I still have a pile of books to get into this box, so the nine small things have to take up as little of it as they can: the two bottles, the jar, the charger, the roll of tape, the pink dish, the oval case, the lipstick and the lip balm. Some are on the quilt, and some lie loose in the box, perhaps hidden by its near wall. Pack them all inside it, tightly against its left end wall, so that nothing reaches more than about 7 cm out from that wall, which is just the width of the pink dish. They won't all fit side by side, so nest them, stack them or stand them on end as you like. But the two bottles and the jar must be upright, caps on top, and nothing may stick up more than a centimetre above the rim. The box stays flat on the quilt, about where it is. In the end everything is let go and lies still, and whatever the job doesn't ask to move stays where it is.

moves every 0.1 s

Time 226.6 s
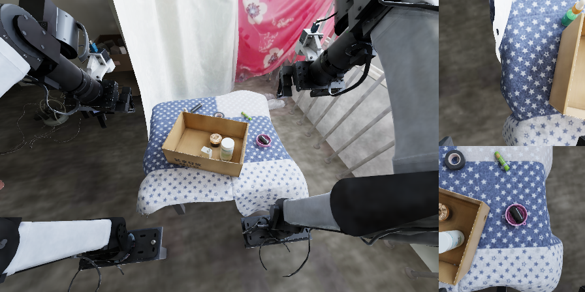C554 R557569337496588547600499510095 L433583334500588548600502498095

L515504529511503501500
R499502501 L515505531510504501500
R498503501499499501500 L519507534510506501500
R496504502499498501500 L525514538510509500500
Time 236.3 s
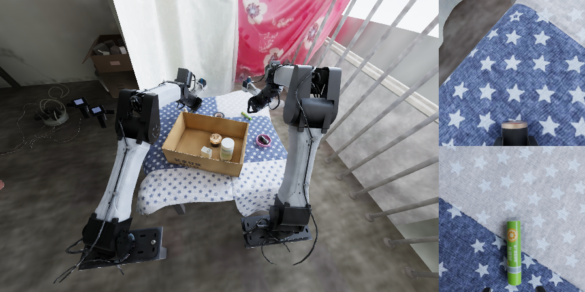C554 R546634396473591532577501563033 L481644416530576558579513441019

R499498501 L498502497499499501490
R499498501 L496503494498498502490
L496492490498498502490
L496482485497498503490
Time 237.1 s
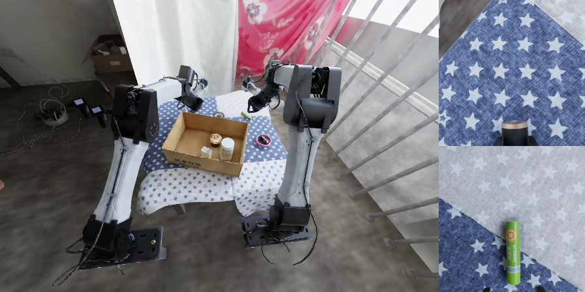C554 R546633396473591532577500563033 L481641409525581552580513441019

L496438487503490506490
L493438483503488508490
L492434479502487510490
L493437485504489507490
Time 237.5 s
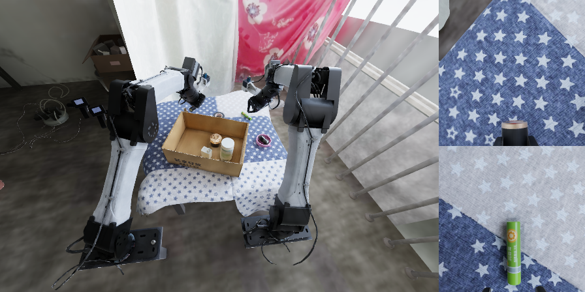C554 R546633396473591532577500564033 L481633403515585551582518446019

L492437480504488508490
L488441473503486510490
L486443465502484512490
L487451472503487509490
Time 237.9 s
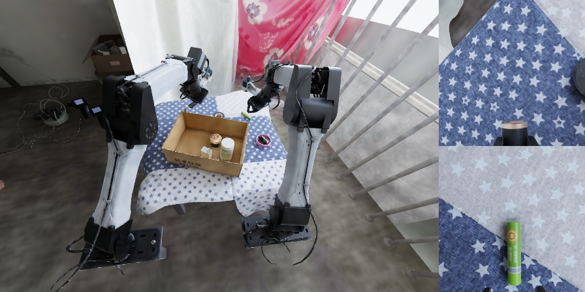C554 R546633396473591532577500564033 L482620395503587550584525452019

L486458467502486509490
L482466462501485511490
L480470454500484513490
L480470464502486510490
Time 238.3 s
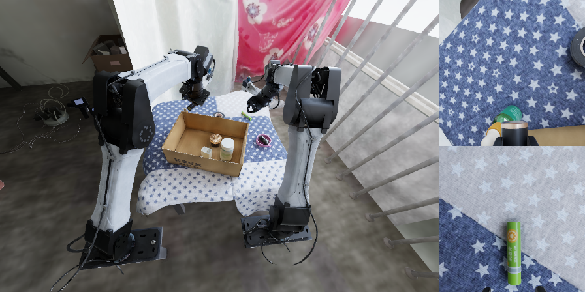C554 R546633396473591532577500564033 L480617384490588546585531459019

L482471464504486510490
L481475462505486510490
L478481455504484512490
L481480465504487509490
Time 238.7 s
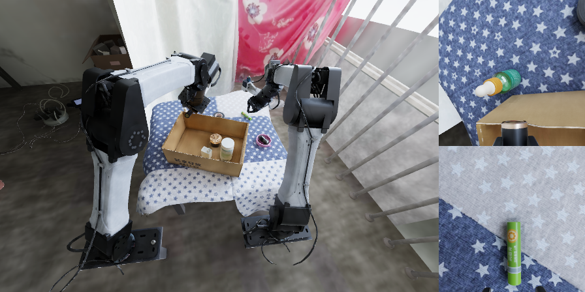C554 R546633396473591532577500564033 L478616372477588541585538465019

L483482467506487509490
L481487466506487509490
L480493458505486510490
L483488470506489508490
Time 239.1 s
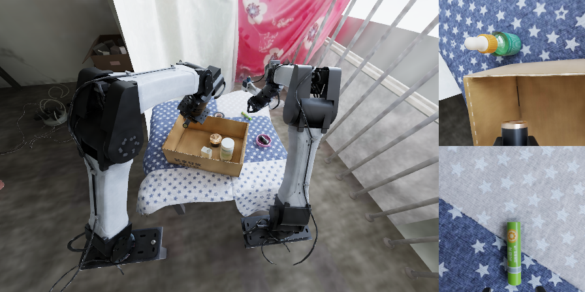C554 R546633396473591532577500564033 L476619361467587537585545471019

L485495475507491506490
L485502478508492504490
L485511474508493504490
L489505484509494503490
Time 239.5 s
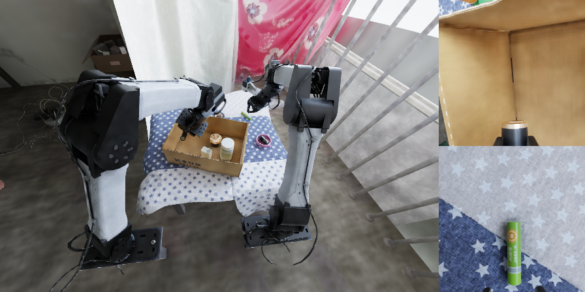C554 R546633396473591532577500564033 L473627351461586532583548473019

R500502499 L494507491511496501490
R500503498499500500500 L494510496511496500490
R501505497 L492519495510496500490
R501505496 L493511498510497500490
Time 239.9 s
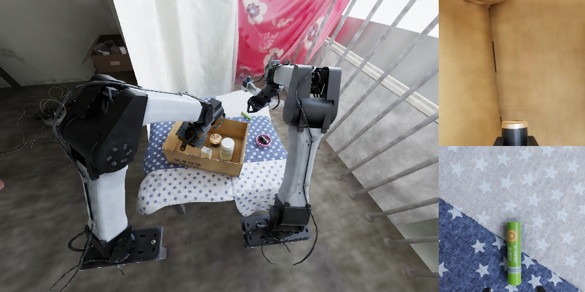C554 R546633396473591532577500564033 L472637346460586532583549474019

R500513498 L488508499510497500490
R501519500 L483506498510498500490
R501524500498501500500 L478505496509498500490
R500526499497501500500 L481498499509499500490
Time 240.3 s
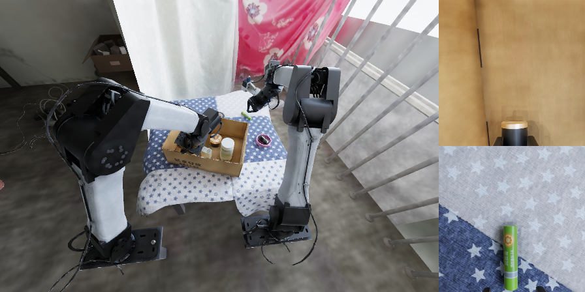C554 R546634397474590533577499564033 L471643344462585536584548476019

R499529500497501500500 L481497500507498501490
R498528500 L481497500504498502490
R497527501 L480497499503497503490
R497525501498500500500 L480498499502497503490
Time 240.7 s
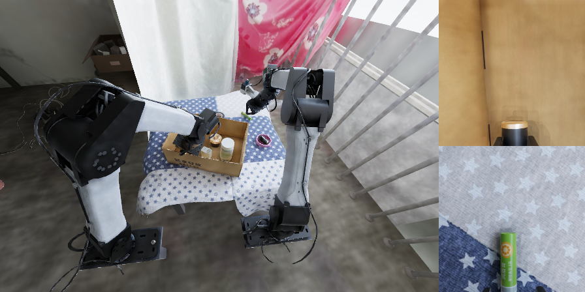C554 R545638399474591533577499564033 L470643344464585539585547477019

R498523500 L481498498502497503490
R499521501 L481498497502497503490
R499520501 L481498496502497503490
R499520501 L481499496501497503490
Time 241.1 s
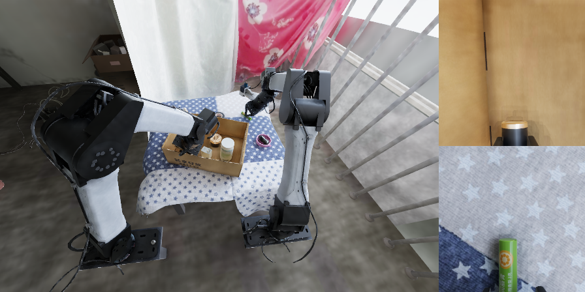C554 R545642399473591533577499564033 L469643345465584540585547477019

R499516501 L481499496501497503490
R499512501 L481499496501497503490
R500509500 L482499495500497503490
R500507501 L482498495500497503490
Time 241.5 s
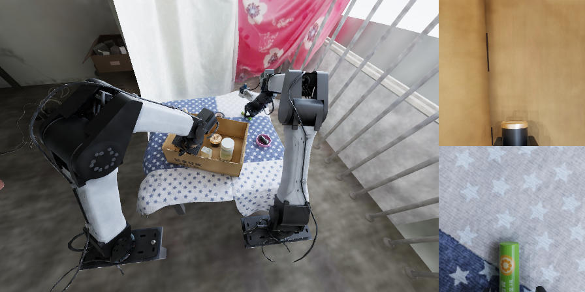C554 R544644400473591532577500564033 L469643345465584541586547478019

R500508500 L482498495500497504490
R500508500 L483498495500497503490
R500507500 L483499494500497504490
R500506499 L483499494500497504490
R500503499 L484498495500498504490
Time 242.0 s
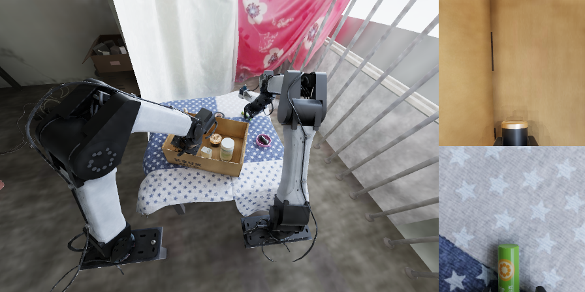C554 R544646400474591532577500564033 L468643345465584541586546479019

L487498495499498504490
L492498496499499503490
L495498496
L497498497
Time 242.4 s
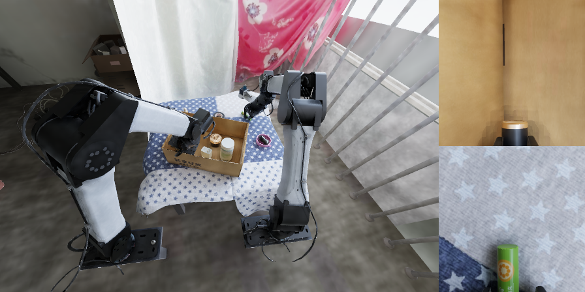C554 R544646400474591532577500564033 L465643345462583540585548481019

L499498498
L500498498
L501498499
L502498500
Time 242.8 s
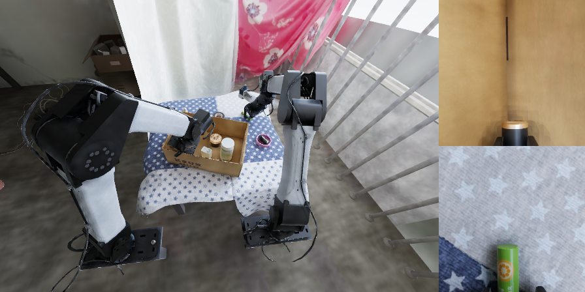C554 R544646400474591532577500564033 L464643344461583539585550480019

L503499501
L503499501
L503499501
L503499501
L503499501
L503499501
L503499502
L502499502
R500500499501500500473 L502499502501500499514
R500500499501500500473 L502499502501501499508
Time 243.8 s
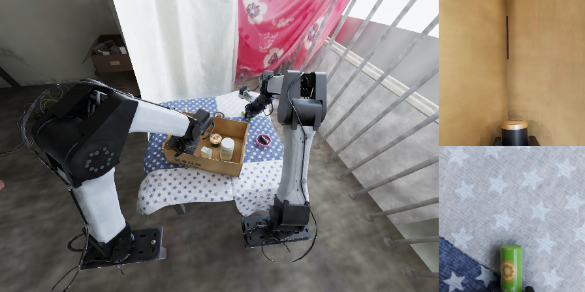C554 R544646400474591532577500564016 L464643344460583539585550480025

R500500500501500500488 L502499501501501499505
R500499500500500500493 L501499501
R500498500500500500493 L502498502
R500498500500500500493 L502499503
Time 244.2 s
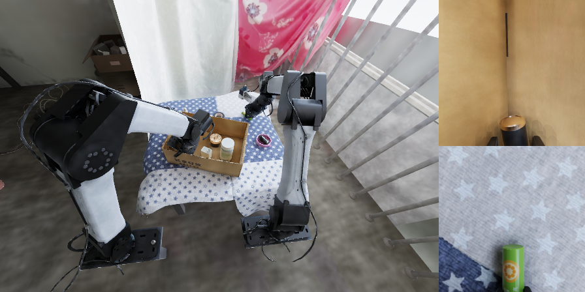C554 R544646400474591532577500564014 L464643343461583539584550479027

L502499503
L502499503
L502499502
R500495499 L504497504502499499500
R500492499 L507494505502499498500
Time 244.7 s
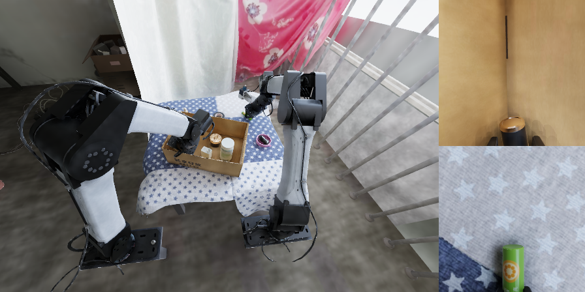C554 R544646400474591532577500564014 L464643344461583539584549480027

R498480497501500500490 L511485505
R495468496502500500490 L515476505501499499500
R491447493503500500490 L521460504496498499500
R488431491504500501490 L522448501491497500500
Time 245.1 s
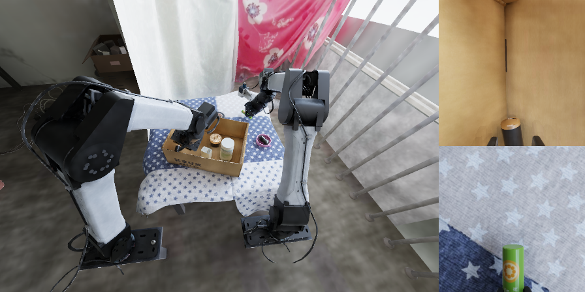C554 R543642398474591531577500564014 L468637346462583541585549479027

R482425483503500501490 L509439496488495501500
R478426478 L493441486485494502500
R474439475 L471463475485495503500
R472453474 L458477472488496502500
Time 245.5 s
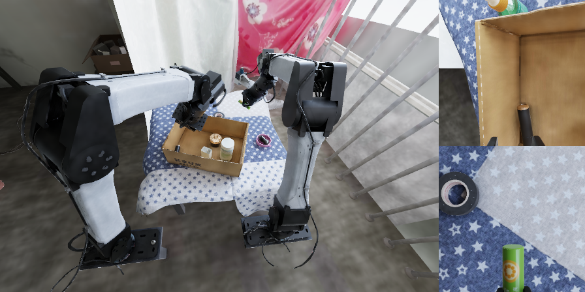C554 R535620391472590534576499565014 L472614349465586537588544480027

R472466474499502500490 L450483475493496500500
R483481480498503500490 L464488483495498499500
R481488482498503501490 L469491488500499498500
R477490481499503501490 L468497490503500497500
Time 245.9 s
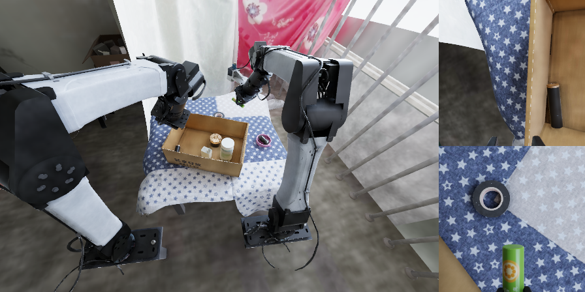C554 R527615385472591531576500565014 L459608343466587535589542483027

R470487478500503502490 L460498490505499497500
R473483484502502502490 L469494497506500496500
R475483488503506506490 L472492502506501497500
R478486490502510509490 L470495502503502498500
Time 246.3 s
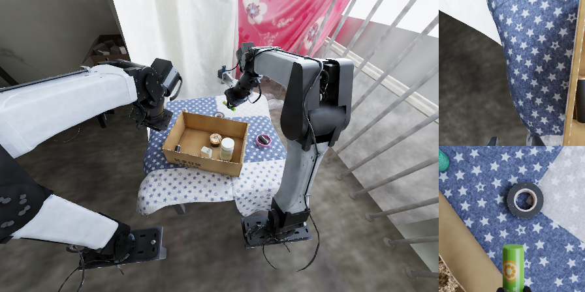C554 R517613377471591530576504565014 L447606340467586539591540487027

R474490487500513511490 L462498498
R477489493501510510490 L471498499
R476487495502510511490 L472497499500503500500
R478487496502512513490 L470497498500504500500
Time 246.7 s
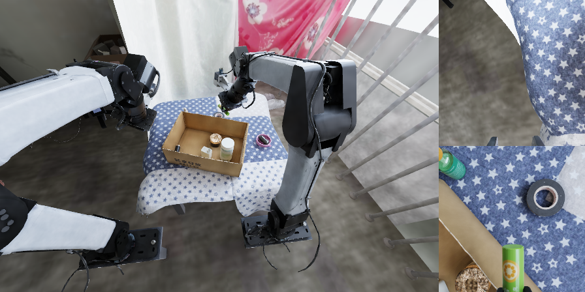C554 R511614372468590530582511556014 L436604338467586539591540488027

R476487493501514514490 L460497496
R479486496502511512490 L470497498
R478484498503511513490 L472500499500503499500
R479485498502512513490 L471504498500504499500
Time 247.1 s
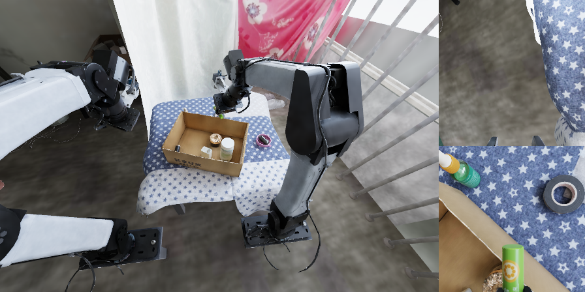C554 R505614368464588531587519546014 L425603336467586539591540488027

R477486496502513514490 L461506496
R481486499502510512490 L472503499
R478486498502513514490 L488501504501504500500
R475485496502517516490 L500501507501504500500
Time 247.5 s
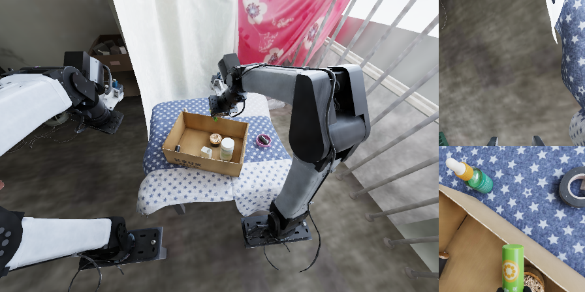C554 R500614365461586533589526537014 L415603334466586538591541489027

R469486491501520519490 L502502506501503499500
R466484492502521520490 L502503505
R467483496502523521490 L502503504
R467484498502524522490 L502503503
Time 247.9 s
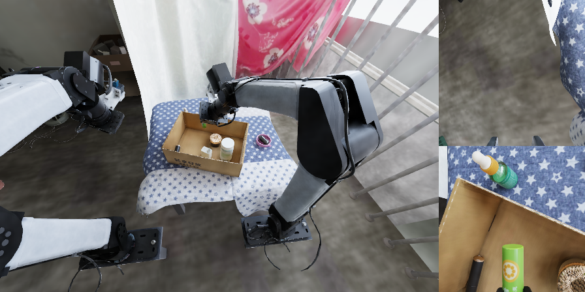C554 R491616357454581536589540521014 L415603335467586539590541487027

R466490499501525522490 L501502502
R464494500501525522490 L500502502
R465502504501525522490 L500502501
R467507508502525522490
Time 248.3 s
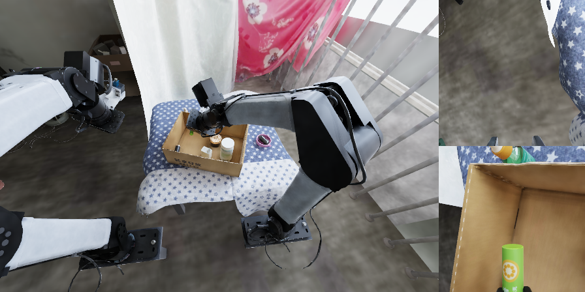C554 R479620350449575543583556499014 L415603335468586540591540487027

R476504514503521518490 L500502500
R479513519503518514490 L500502500
R481519523504515513490
R481524522504513511490
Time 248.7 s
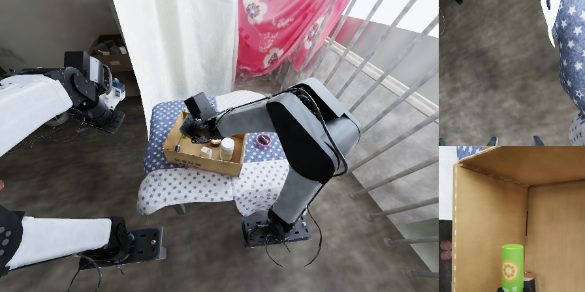C554 R473626351448570549575564487014 L415604335468586540591540487027

R484526521504509509490
R485518523506507507490
R487511524507505506490
R489507522507503505490
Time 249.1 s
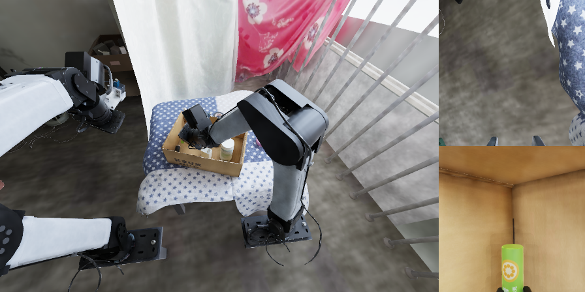C554 R470638353449569551572567481014 L415604335468586540591540486027

R490503519507502505490
R492500517507502504490
R493498515506502504490
R494500513505502503490
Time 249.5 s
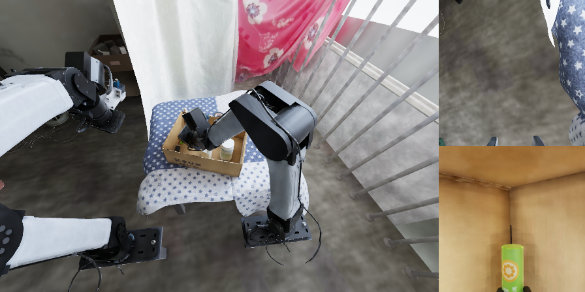C554 R469641355448568552571568482014 L415604335468586540591540486027

R496502511504502502490
R496504510504502501490
R497505510503502501490
R497503510504502501490
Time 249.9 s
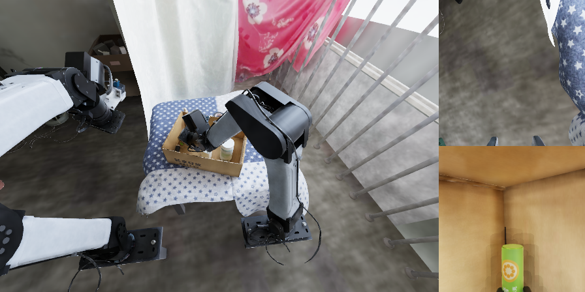C554 R468644355448568552571568481014 L415604335468586540591540486027

R497500509504502501490
R497497510504502502490
R497496509504502502490
R497496509504502502490
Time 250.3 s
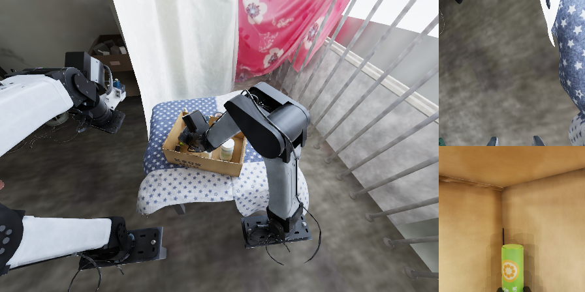C554 R468644355448568552570569481014 L415604335468586540591540486027

R497497509504502501490
R498498508503501501490
R498498506
R498496505
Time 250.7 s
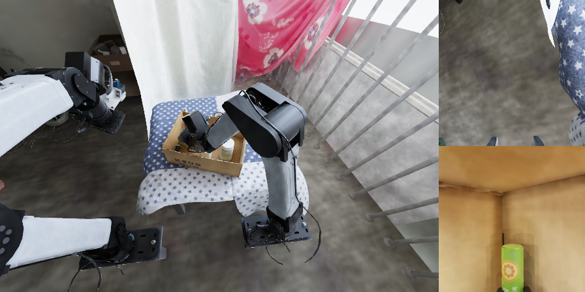C554 R468644356448566554570569482014 L415604335468586540591540486027

R498495504
R498496504
R499498502
hold
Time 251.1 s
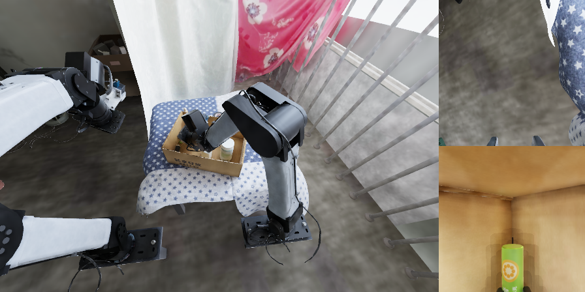C554 R467643358448565555569570483014 L415604335468586540591540486027

hold
R502501499
R501501499
R501502499
R501502499
hold
hold
R501501499
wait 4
R500502499
R500501499499500500514
R501501499499500500512
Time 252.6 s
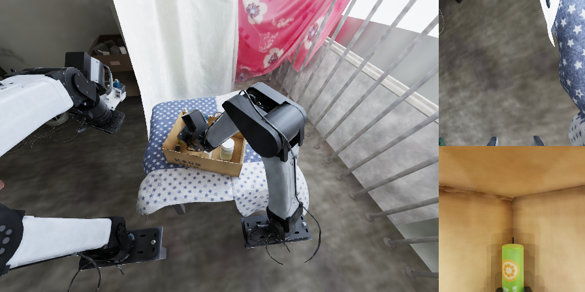C554 R467643358448565555569570483021 L415604335468586540591540486027

R500501499500500500510
hold
hold
hold
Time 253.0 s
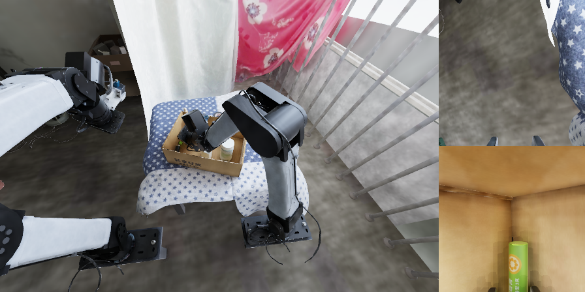C554 R467643357448565555569570483025 L415604335468586540591540486027

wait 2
R503502497499500499500
R506504494498501498500
R509494492
R511482490
R517473492497507494500
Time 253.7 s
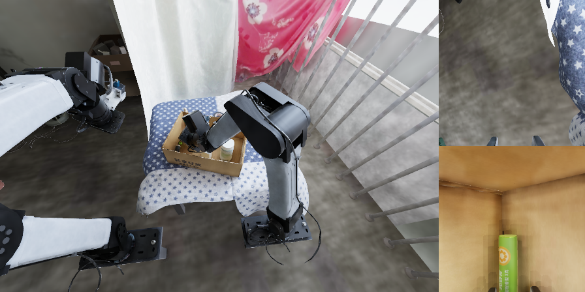C554 R469643355449568553571568481025 L415604335468586540591540486027

R522466495496512490500
R525470498494517486500
R525477498492519484500
R528486496490520482500
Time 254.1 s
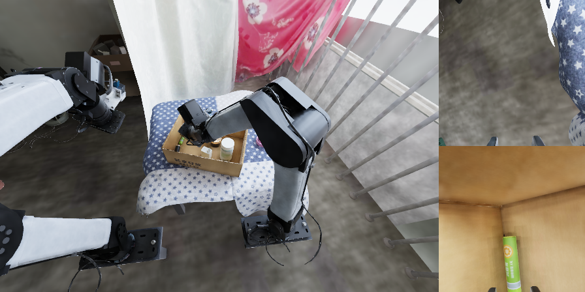C554 R474635356465575556576558469025 L415604335468586540591540486027

R533492493489521480500
R535491493489521479500
R534490493489521479500
R535492493489521479500
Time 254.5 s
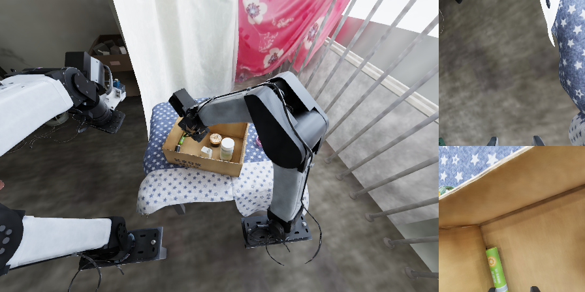C554 R480631356484583554577544454026 L415604335468586540591540486027

R538497490488522477500
R541499488487522476500
R542496488488522476500
R542493488489521477500
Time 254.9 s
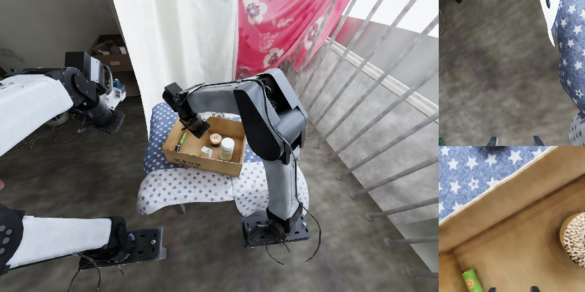C554 R486629357509589546573526436026 L415604335468586540591540486027

R542492487490519479500
R539492487491516481500
R535493487493513484500
R532494489495511487500
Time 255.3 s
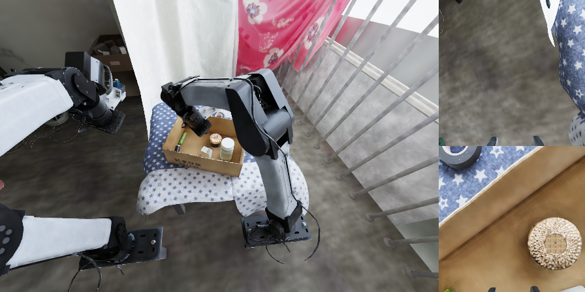C554 R492628355526589537566511426026 L415604335468586540591540486027

R529494490496509489500
R526494492497507490500
R523494494498507491500
R522494495498506491500
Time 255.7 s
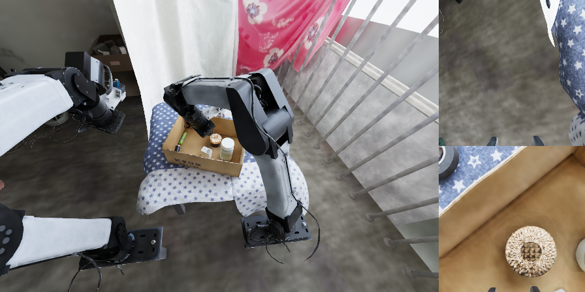C554 R497627353533589532563504422026 L415604335468586540591540486027

R519494496499506492500
R517494497499505493500
R514494497500504494500
R513494498500503494500
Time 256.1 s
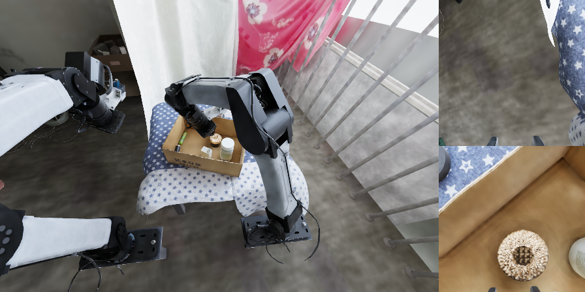C554 R498627352536588530561503421026 L415604335468586540591540486027

R512494498500503494500
R512494498500503494500
R510495499500503495500
R508497499500502497500
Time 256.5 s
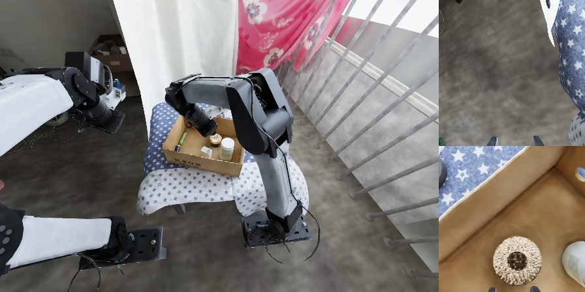C554 R500626352539587530560501420026 L415604335468586540591540486027

R505499499
R502500499
hold
hold
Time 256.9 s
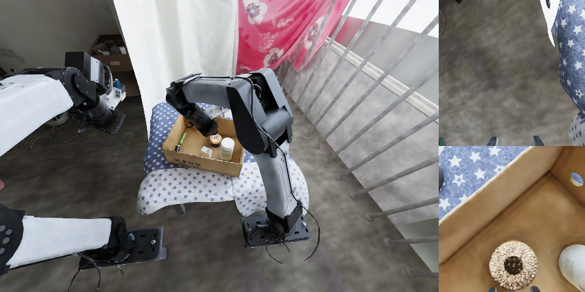C554 R501626352541586530559500419026 L415604335468586540591540486027

hold
R501512498499499500540
R503521497498498499540
R504527497497498499523
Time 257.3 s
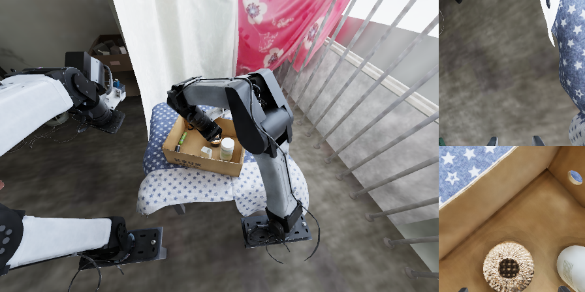C554 R503629351542586528559498419065 L415604335468586540591540486027

R501521500
R499518504
R498517505500499502500
R499517504
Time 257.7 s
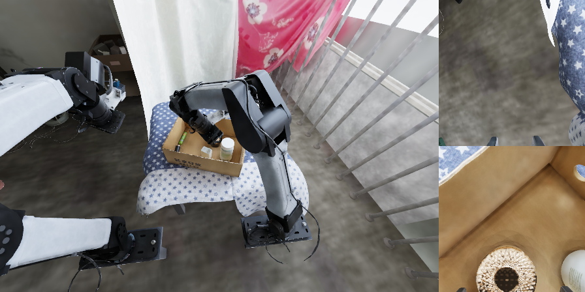C554 R503633352542586528558498419067 L415604335468586540591540486027

R499518503
R499516503500498501500
R499515502
R499515503
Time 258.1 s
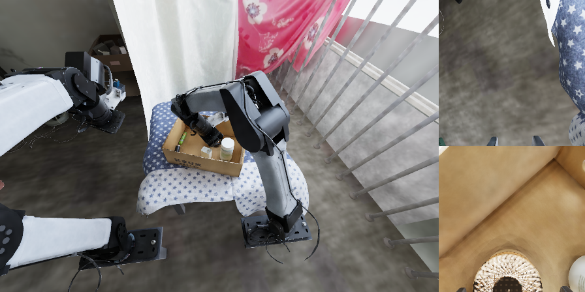C554 R503636352542586529558499419067 L415604335468586540591540486027

R499514503500499501500
R499511503
R499509501
R499506500
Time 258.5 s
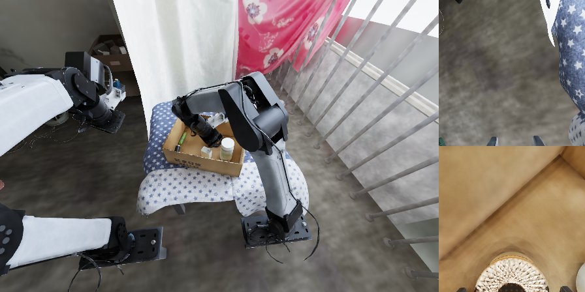C554 R503638353541586529558500418067 L415604335468586540591540486027

R500506500
R500506500
R500506499
R500505500
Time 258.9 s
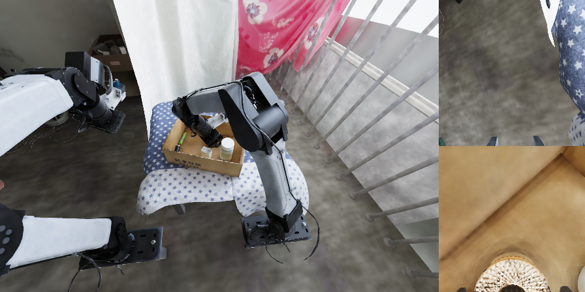C554 R503639353541586529558500418067 L415604335468586540591540486027

R500503500
hold
hold
hold
